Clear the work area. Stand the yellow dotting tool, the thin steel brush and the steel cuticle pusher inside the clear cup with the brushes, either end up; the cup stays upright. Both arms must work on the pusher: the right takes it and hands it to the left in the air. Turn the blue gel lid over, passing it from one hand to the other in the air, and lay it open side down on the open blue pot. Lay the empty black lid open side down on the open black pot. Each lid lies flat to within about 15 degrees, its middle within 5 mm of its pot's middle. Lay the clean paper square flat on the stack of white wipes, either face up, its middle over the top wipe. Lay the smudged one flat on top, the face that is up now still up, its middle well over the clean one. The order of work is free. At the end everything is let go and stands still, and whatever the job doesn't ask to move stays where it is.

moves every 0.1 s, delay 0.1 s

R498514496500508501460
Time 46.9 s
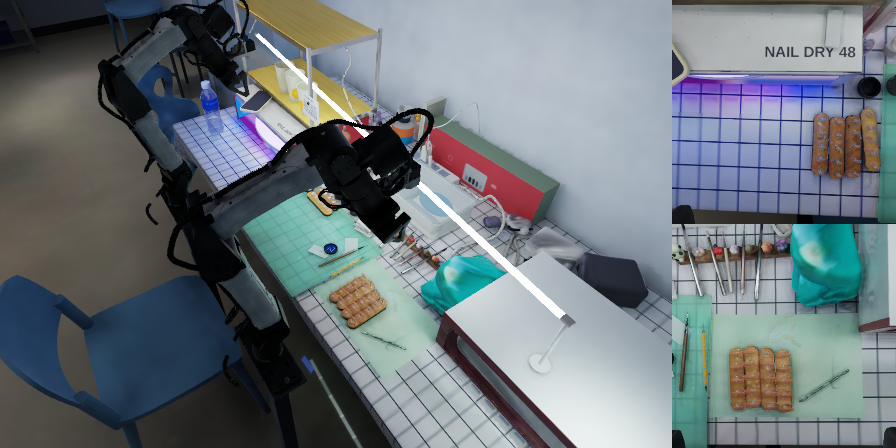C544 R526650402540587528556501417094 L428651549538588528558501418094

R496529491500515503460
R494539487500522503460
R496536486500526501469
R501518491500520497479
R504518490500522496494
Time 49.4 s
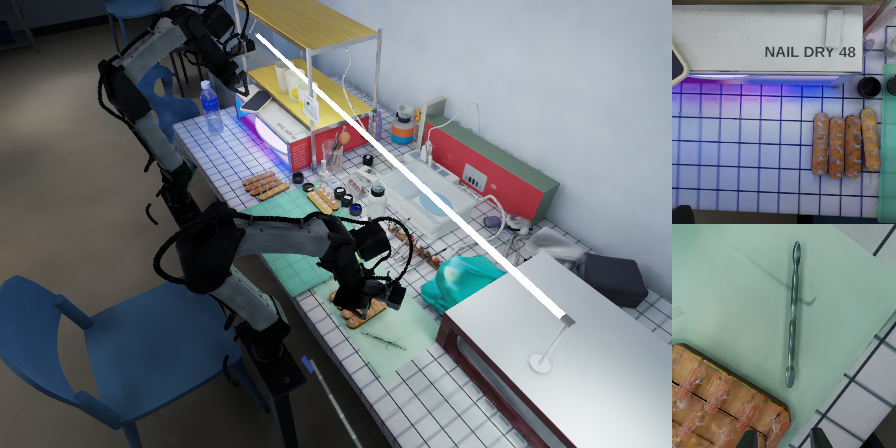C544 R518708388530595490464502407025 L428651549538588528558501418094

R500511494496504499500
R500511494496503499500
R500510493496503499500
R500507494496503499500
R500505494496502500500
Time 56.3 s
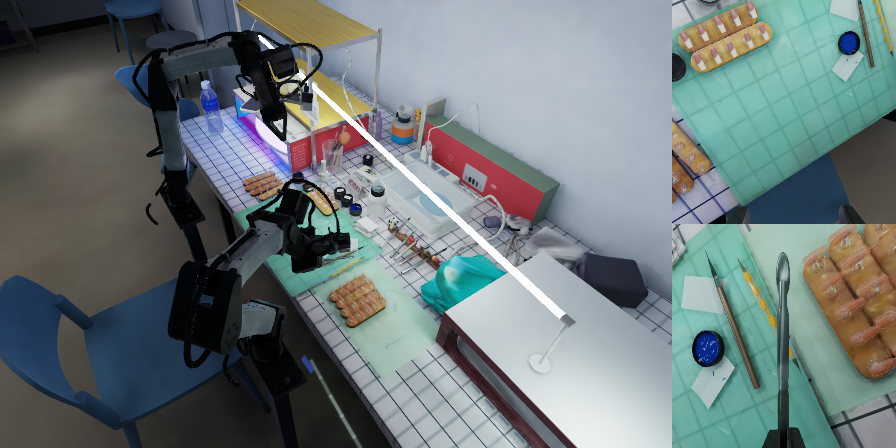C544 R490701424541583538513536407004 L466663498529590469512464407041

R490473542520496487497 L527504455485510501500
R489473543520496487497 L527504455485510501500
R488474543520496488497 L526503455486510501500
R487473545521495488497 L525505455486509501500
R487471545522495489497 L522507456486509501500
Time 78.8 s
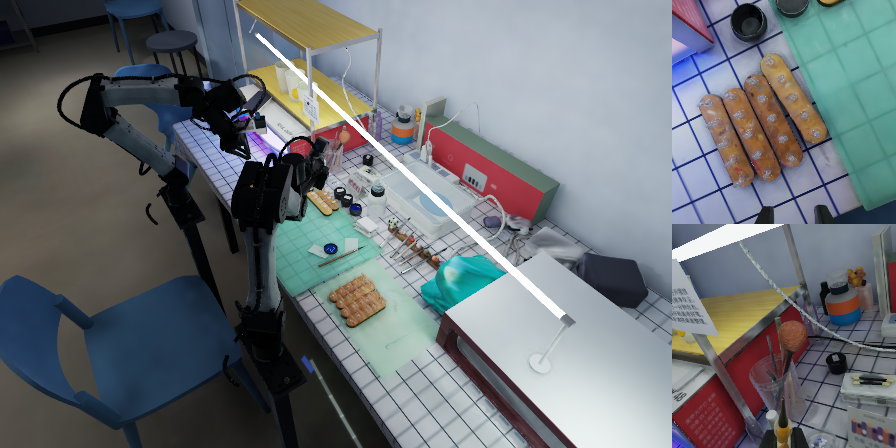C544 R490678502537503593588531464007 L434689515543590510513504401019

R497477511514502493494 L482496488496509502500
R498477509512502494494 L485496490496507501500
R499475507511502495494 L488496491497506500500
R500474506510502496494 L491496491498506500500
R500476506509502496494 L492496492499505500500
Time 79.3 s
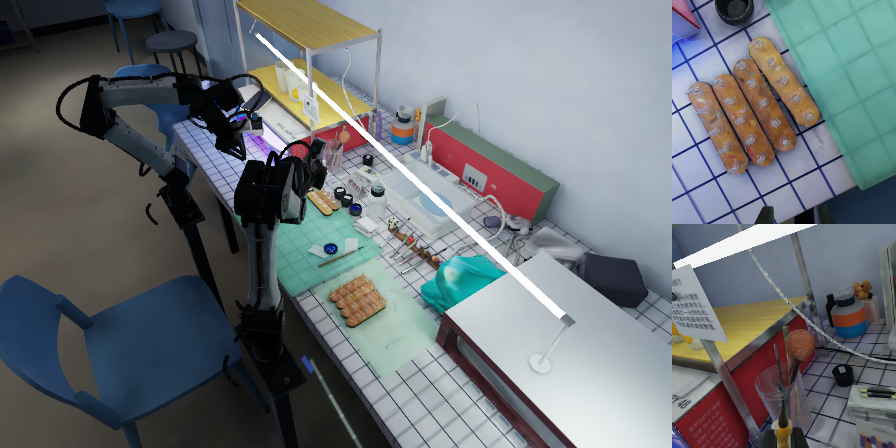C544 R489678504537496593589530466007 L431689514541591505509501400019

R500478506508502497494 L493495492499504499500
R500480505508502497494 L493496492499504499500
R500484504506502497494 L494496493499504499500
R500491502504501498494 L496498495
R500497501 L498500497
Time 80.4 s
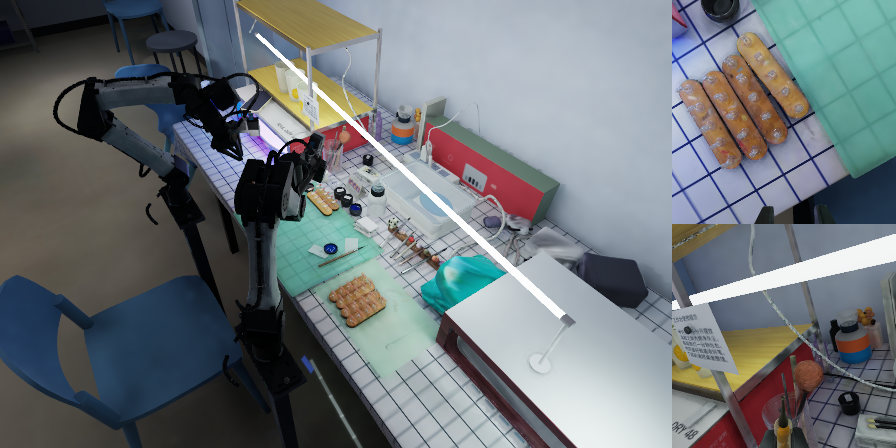C544 R489672506538487592590530467007 L429688512541591502505500400019

R506499532512503498494
R506499532512503498494
R508493533513503498494
R508490528512503498494
R508495527509503499494
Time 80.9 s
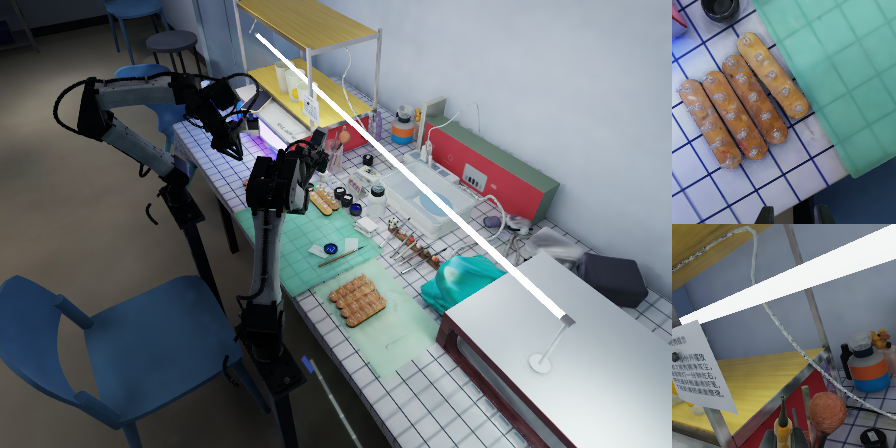C544 R492673521541473587589532469007 L429688512541591502505500400019

R508501527506502499494
R508503528503501500494
R508508526
R508511522497501500494
R509514522495501500494
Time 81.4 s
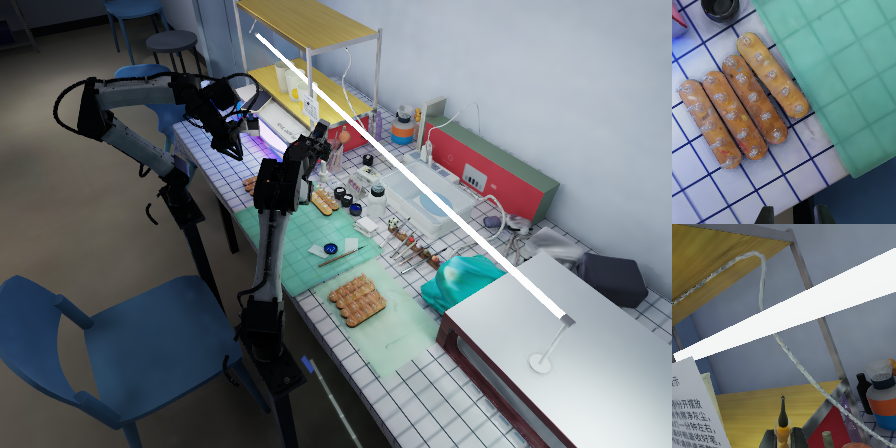C544 R494669532542462582589535471007 L429688512541591502505500400019

R509519519493501501494
R509521518492500501494
R507532519487498500494
R505543521482496499494
R504550523477494499494
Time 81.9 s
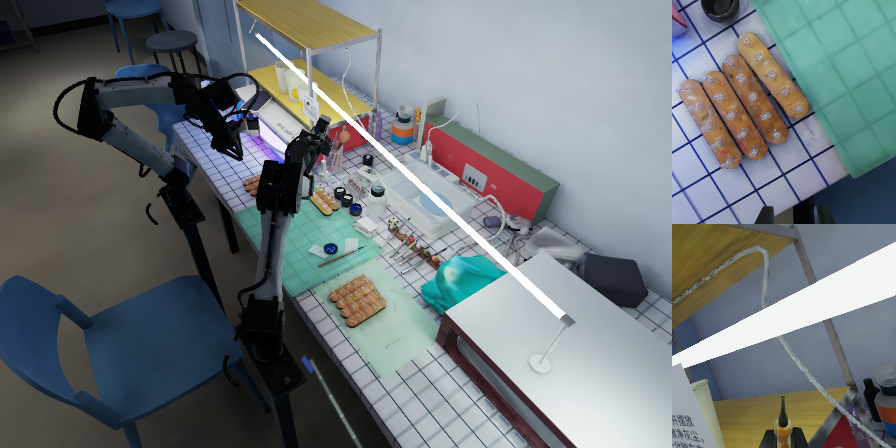C544 R494670537542462582589535471007 L429688512541591502505500400019

R503552525475492500494
R504542520479493500494
R506538518480493501494
R506536516480494502494
R506536516481494502494
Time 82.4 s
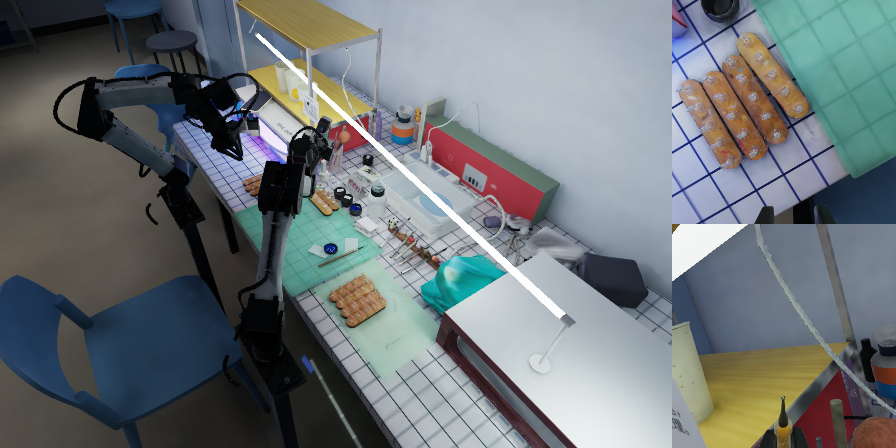C544 R494680544538478590591529469007 L429688512541591502505500400019

R505532512484495502494
R505532510486495503494
R506532508486495503494
R507530508487495503494
R506528508487495503494
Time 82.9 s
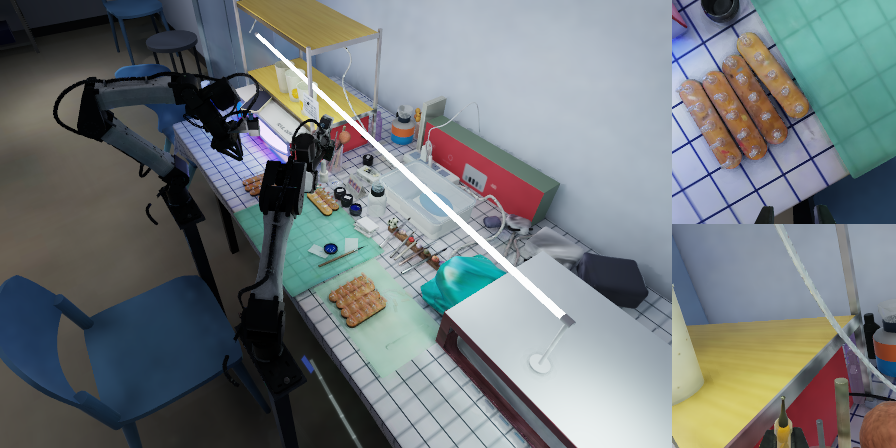C544 R494685547535489593591526469007 L429688512541591502505500400019

R506527508488496503494
R506527507488496504494
R506526505489496504494
R505524503491496503494
R505522502493497503494
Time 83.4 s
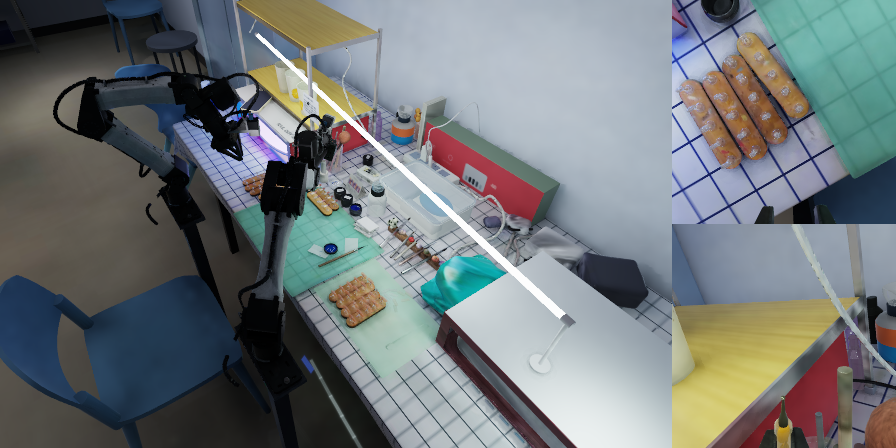C544 R495688550533497594592524469007 L429688512541591502505500400019

R505519501494497503494
R505517501495497503494
R505515500495498503494
R505513500496498502494
R503509500497499502494
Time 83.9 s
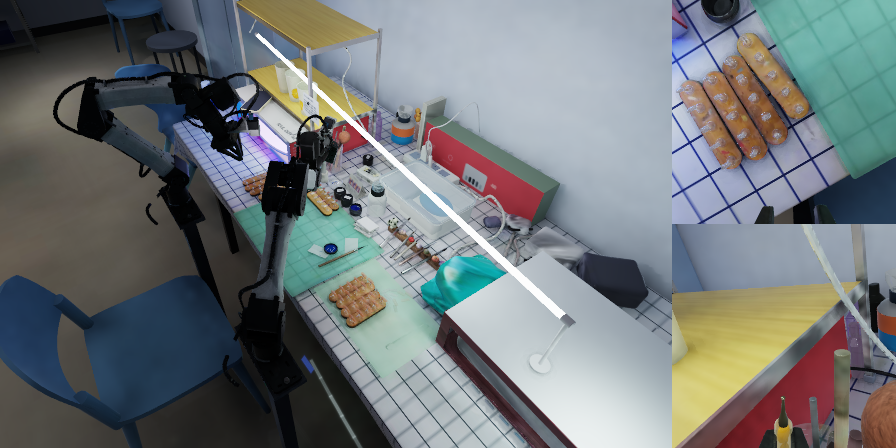C544 R495691550531501595592524470007 L429688512542591502505500400019

R500504500
hold
R499498500
R499497500
R499497500
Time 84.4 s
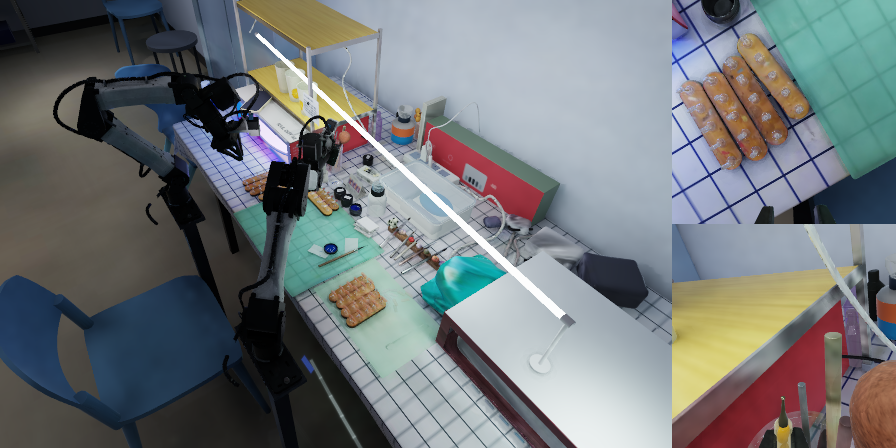C544 R496694550530504595592525470007 L429688512542591502505500400019

R499497500
R499497500
R499497500
R500497500
R500497500
R501497500
R500497500
R501497500
R500497500
R500498500
R500497500
R500498500
R500498500
R500498500501500500514
R500498500501500500512
R500498500501500500510
R500498500
R500498500
R500498500
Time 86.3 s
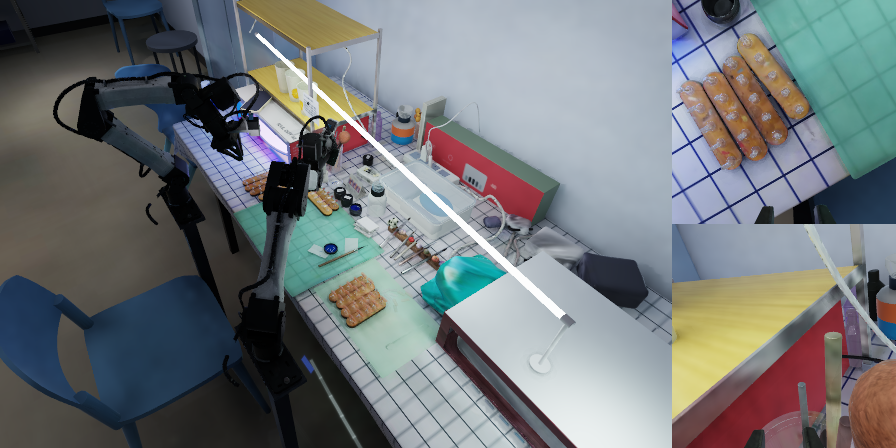C544 R496694550530504595592525470018 L429688512542591502505500400019

R500498500
hold
R499493493
R498489486
R495488472
R491481460
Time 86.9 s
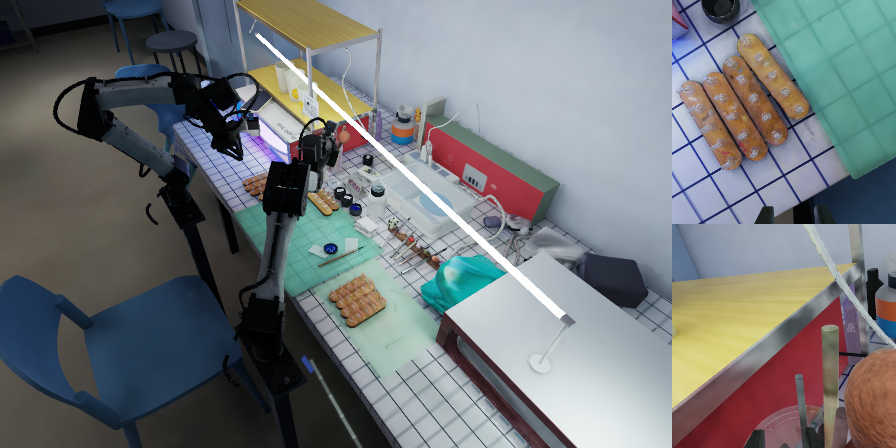C544 R496696548530505595592525469018 L429688512542591502505500400019

R489466455504500499500
R493458469507500499500
R497462468504501501500
R500473463497502504500
R501485459493503506500
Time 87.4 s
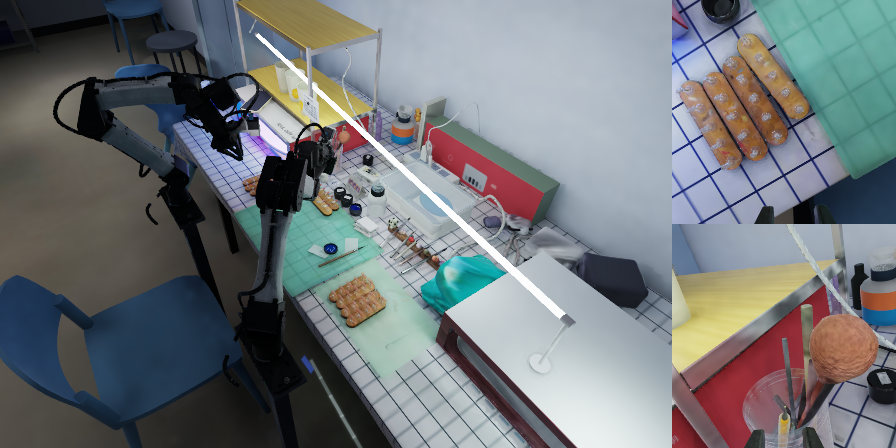C544 R494692535530507595592525469018 L429688512542591502505500400019

R505488457489504509500
R508496455484505511500
R510504460483505510500
R513510457480506511500
R514517452477506513500
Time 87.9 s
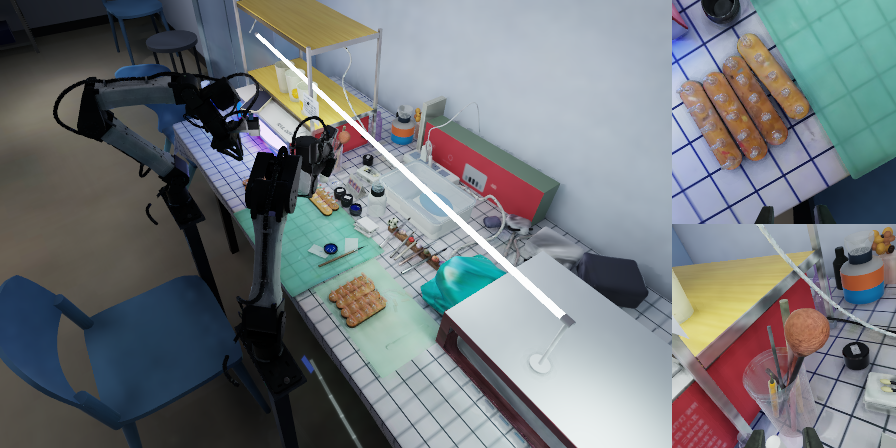C544 R494686522532519593588530464018 L429688512542591502505500400019

R509520458479504511500
R510518455478504512500
R508520451476504514500
R508522443473504516500
R509520438472505517500
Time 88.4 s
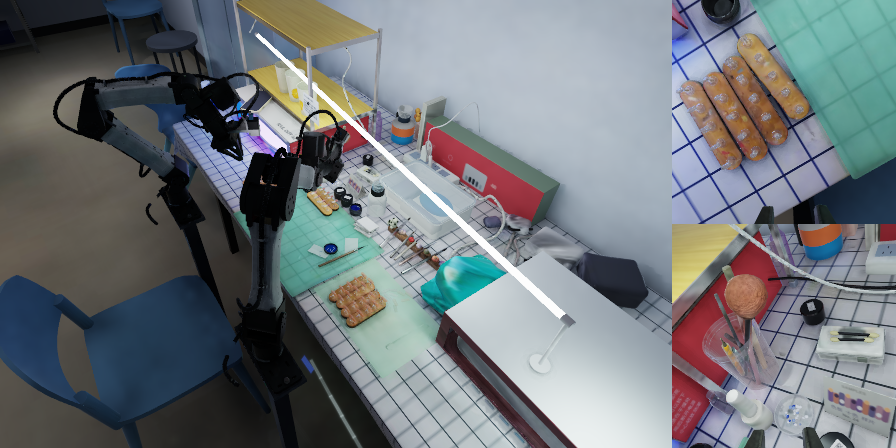C544 R500688510534541585582532452018 L429688512542591502505500400019

R508520436471505518500
R506520437471504518500
R505516438471504518500
R503511438472504518500
R502510437472504518500
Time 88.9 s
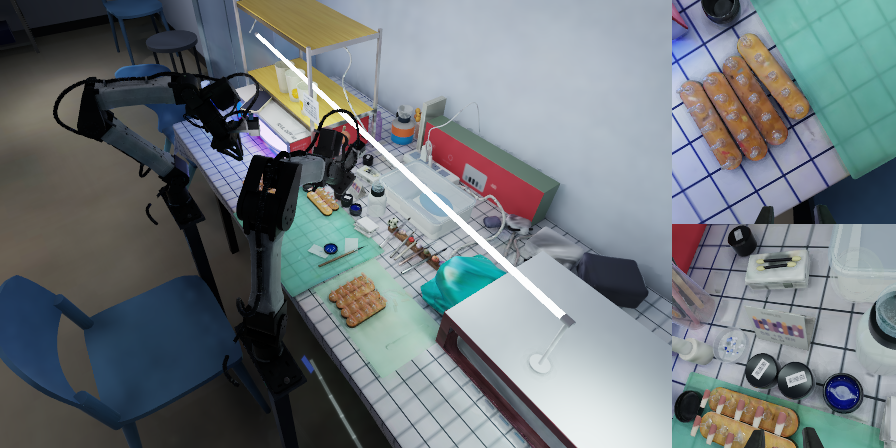C544 R507692492530569566572529437018 L429688512542591502505500400019

R500510435472504519500
R498511434472504519500
R497512433471504520500
R495516434470504520500
R493521435469503521500
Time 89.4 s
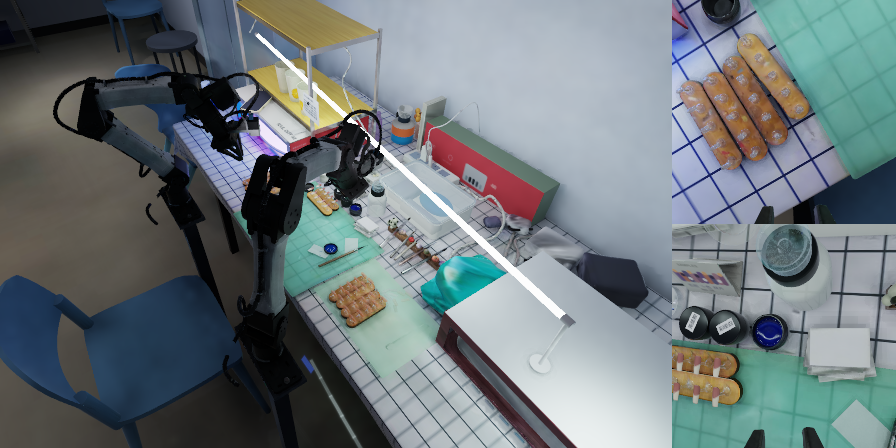C544 R513692475520587545562524425018 L429688512542591502505500400019

R490530435467503522500
R487533437467502522500
R484527448473500518500
R482522456477500517500
R481520461479500516500
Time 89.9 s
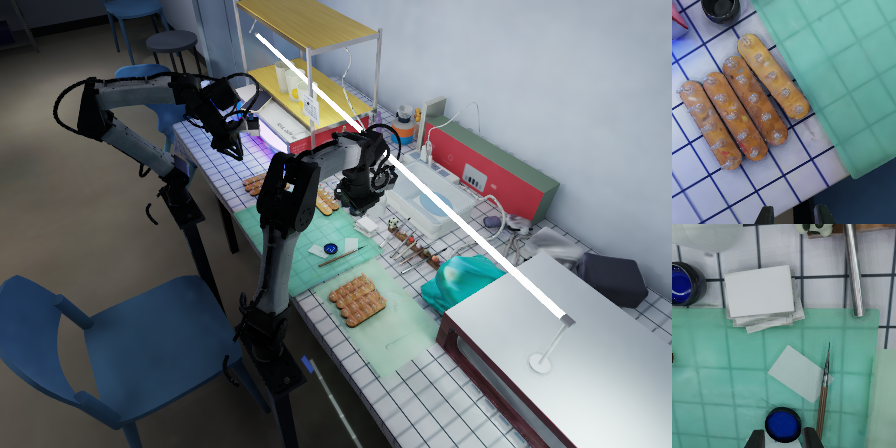C544 R516698462507598520553513416018 L429688512542591502505500400019

R483516468482500513500
R483518470483500513500
R482517472484500512500
R483516474484500512500
R483516475484500511500
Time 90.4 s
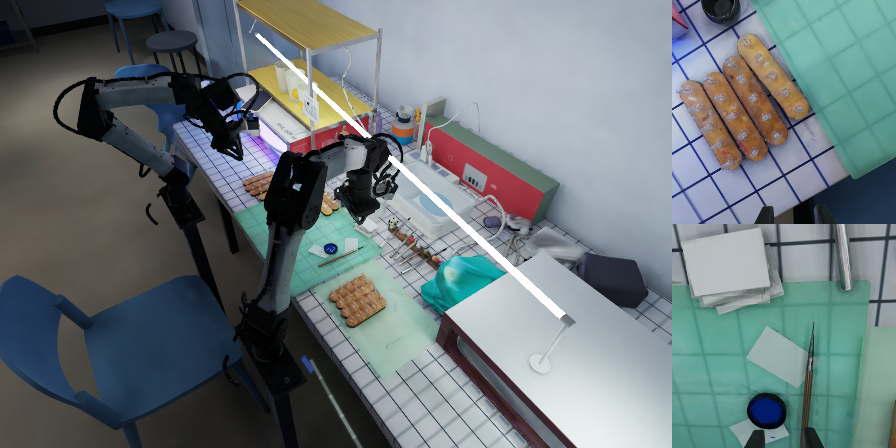C544 R515702458500600510552508415018 L429688512542591502505500400019

R483514475485501511500
R482513475485501511500
R482513475485501511500
R483511476486501510500
R483508476487501509500
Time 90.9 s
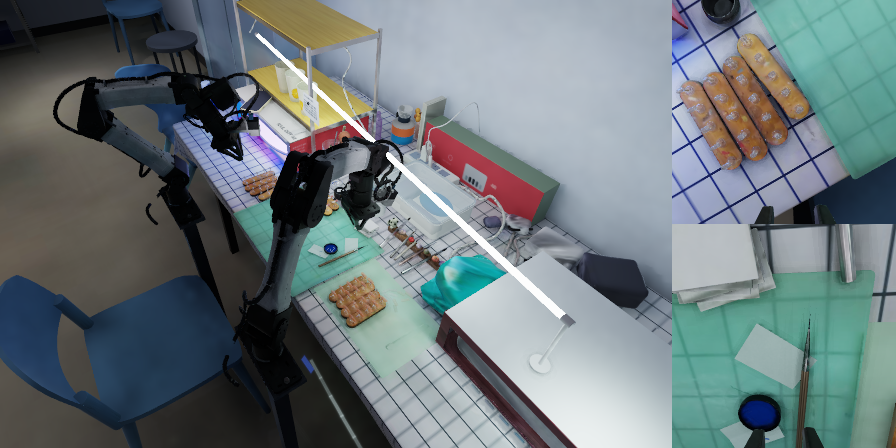C544 R515707458496600503551505414018 L429688512542591502505500400019

R483505476488501509500
R484504477489501508500
R484504478489501508500
R484504478489501508500
R485504479490501508500
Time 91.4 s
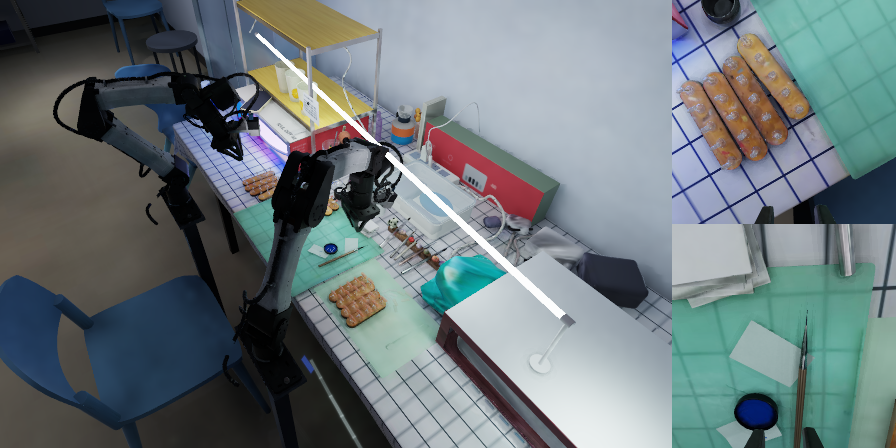C544 R514707456494600501551504414018 L429688512542591502505500400019

R487502482492501506500
R490500486494500505500
R492500489495500504500
R494500492497500502500
R497501495
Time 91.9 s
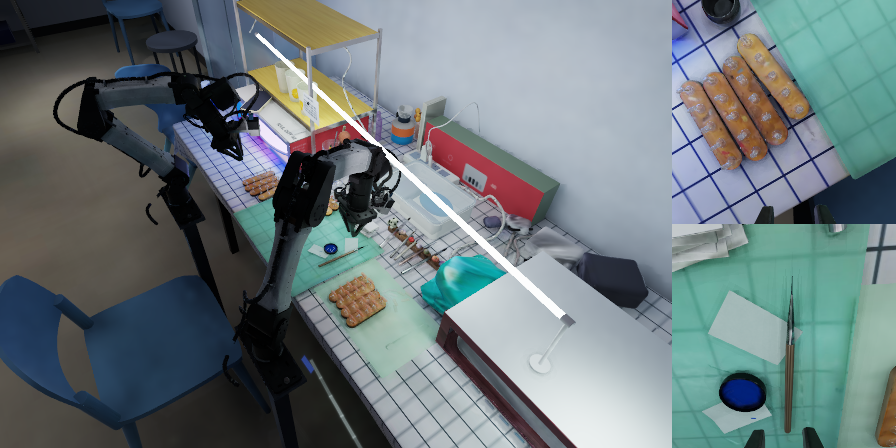C544 R511708452489599494550500413018 L429688512542591502505500400019

R499501498
R499501498
hold
hold
hold
R501498501
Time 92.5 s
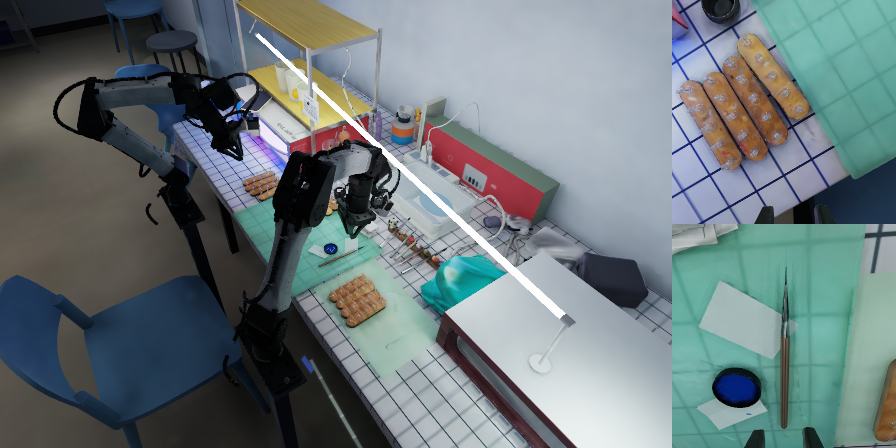C544 R510709451488599492550499413018 L429688512542591502505500400019

R501498501
R501498501
R502512501
R502523501
R503523503
R505523507503501498500
R507522509504501498500
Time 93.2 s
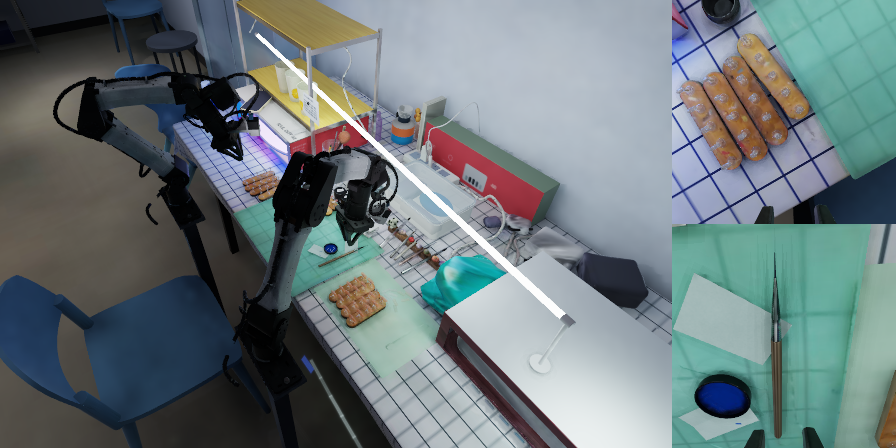C544 R509714449486599490550498413018 L429688512542591502505500400019

R506523507503501498500
R505523506
R505521506
R505520506
R505518506
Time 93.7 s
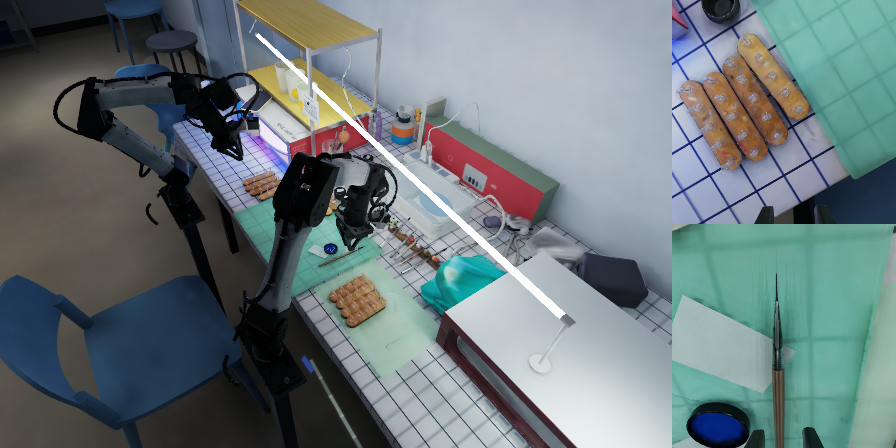C544 R509719450488599492550499413018 L429688512542591502505500400019

R504518506
R503518505
R503518504
R503515504
R503512505
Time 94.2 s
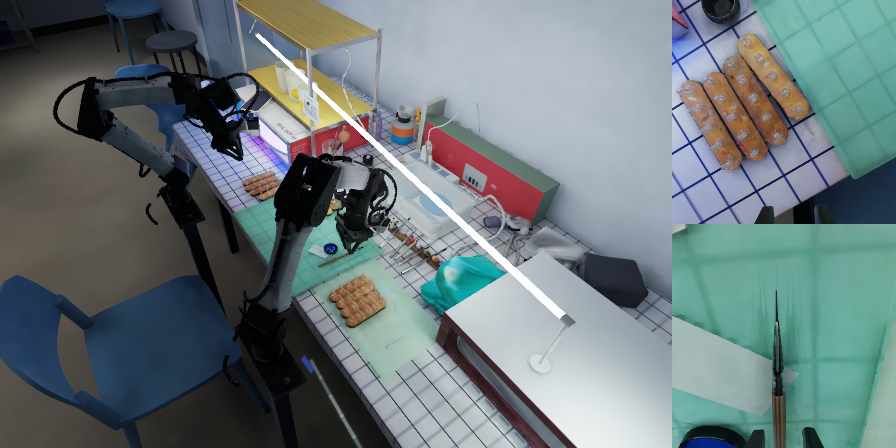C544 R509723450488599492549499413018 L429688512542591502505500400019

R503510505
R503509504
R502508503
R501505502
R501502501
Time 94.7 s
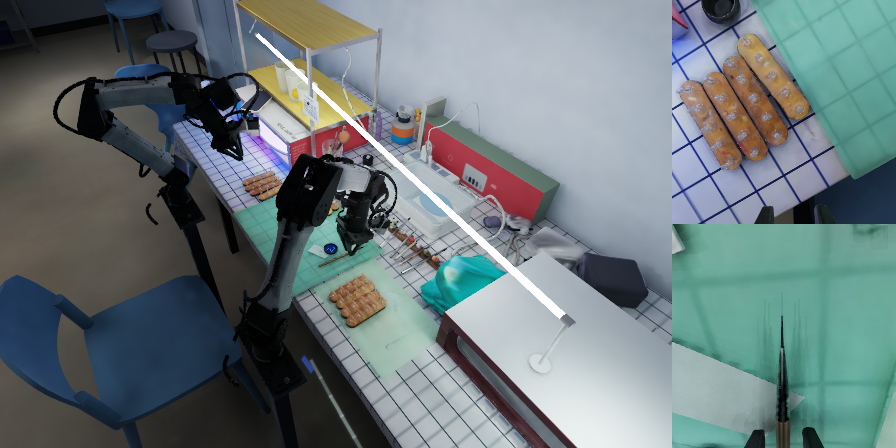C544 R510725451488599493549500413018 L429688512542591502505500400019

hold
hold
hold
hold
R499500499499500501482
R499500499499500501482
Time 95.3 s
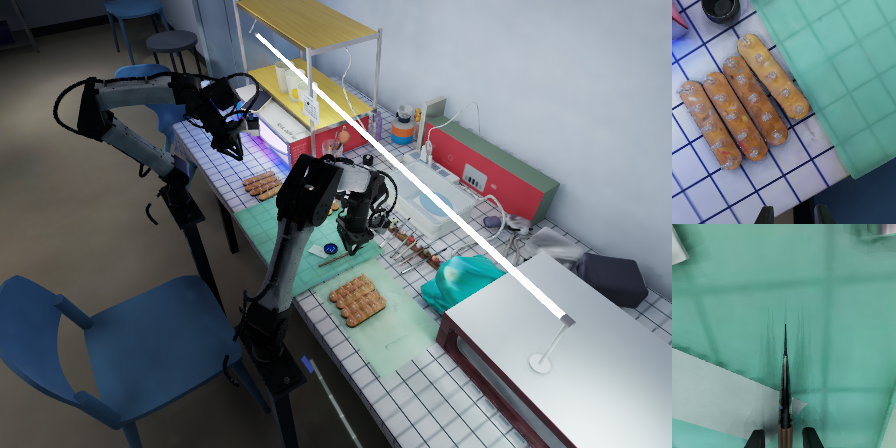C544 R510725451489599493549500413012 L429688512542591502505500400019

R499500499499500501494
R500500499499500500495
R500499499500500500495
R500499500
hold
R500478500
R500456500
R498442510506499496495
R497436520513498491495
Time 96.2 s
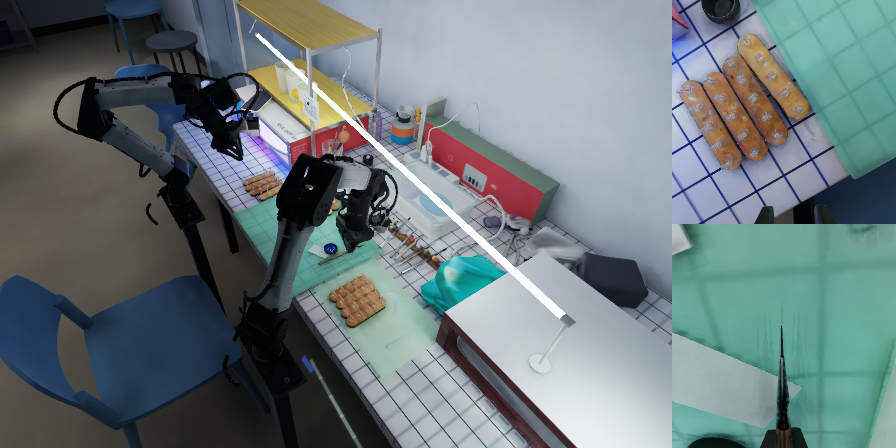C544 R510722451488599492549499413006 L429688512542591502505500400019

R493438525519497487495
R491439532523496484495
R491446536526496482495
R493454538527497482495
R497459539528497481495
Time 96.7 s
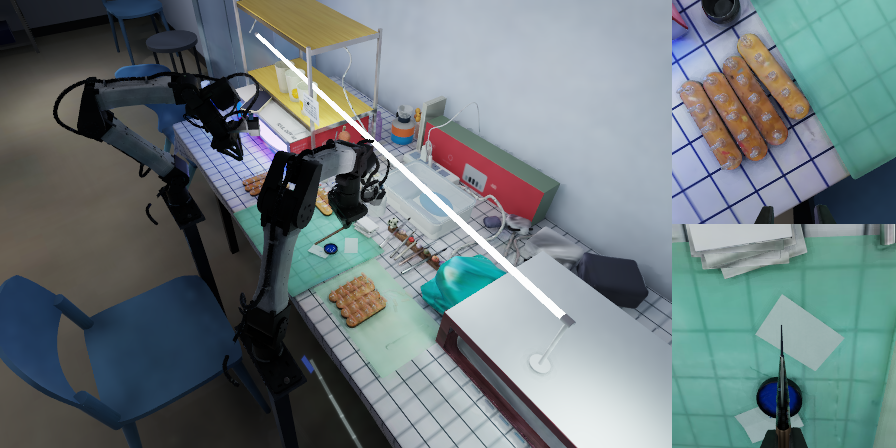C544 R506706459499599510553509416006 L429688512542591502505500400019

R500458542530498479495
R501455543531498478495
R502452544533498477495
R503450545534498476495
R503449545535499476495
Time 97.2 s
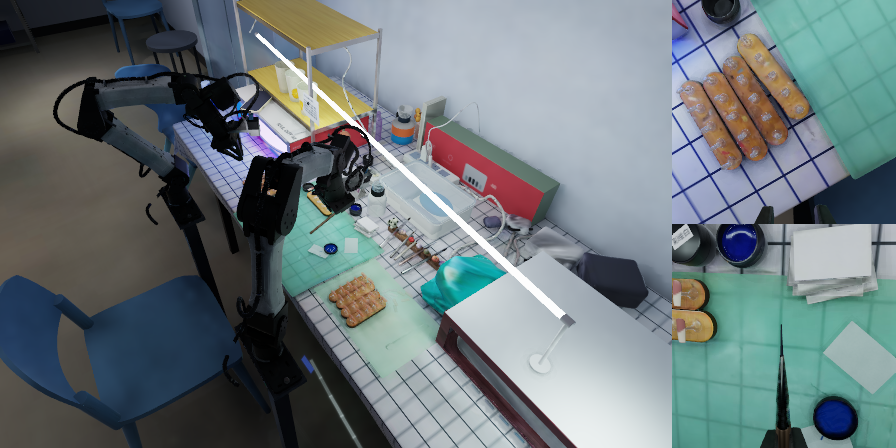C544 R501700468512593534560521422006 L429688512542591502505500400019

R502447546535499476495
R502444546536499476495
R502442545538500476495
R501439544539500476495
R500436543539499476495
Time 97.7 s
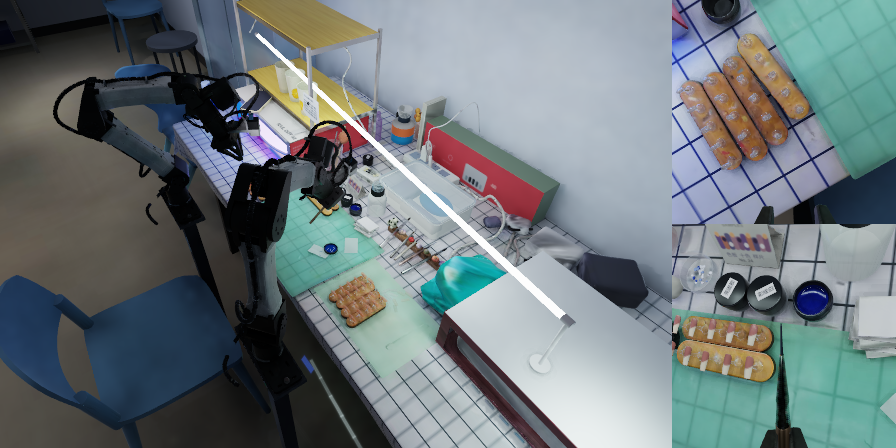C544 R497697479526577558568528432006 L429688512542591502505500400019

R500432543540499476495
R503434533534500480495
R502434531535500480495
R499435531535500480495
R495438532537499478495
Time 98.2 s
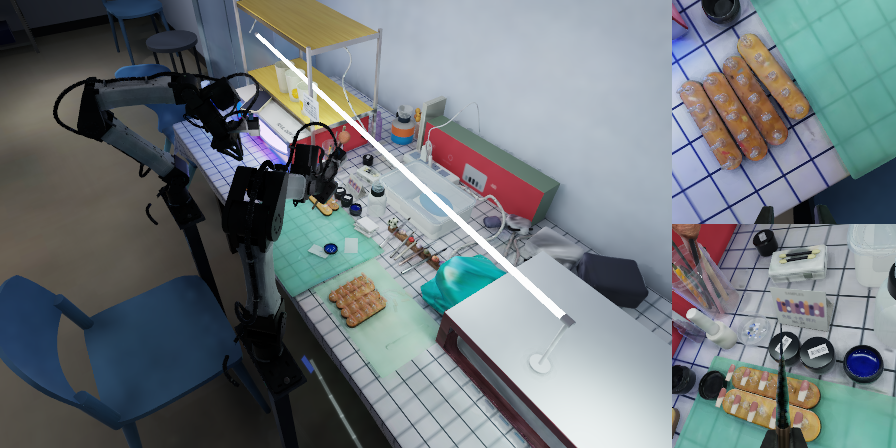C544 R495691489535554576575533442006 L429688512542591502505500400019

R492441534537498478495
R497449525530500482495
R497450521529500483495
R497446518530501484495
R495449517529500484495
